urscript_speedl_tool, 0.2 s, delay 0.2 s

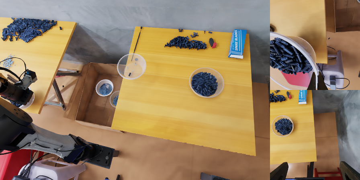R 406 410 111, 11 88 45, 97 1 -25, 92. L -581 644 234, -23 97 7, 92 24 -31, 4. Camera 1221, -11 92 37, 99 12 0

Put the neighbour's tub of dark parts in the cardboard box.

speedl(in_tool([0.000, 0.000, 0.000, 0.00, 0.00, 0.00]), a=5) # right
rq_move(0) # right
speedl(in_tool([0.002, 0.013, -0.005, 0.00, 0.00, 0.00]), a=5) # left
rq_move(254) # left
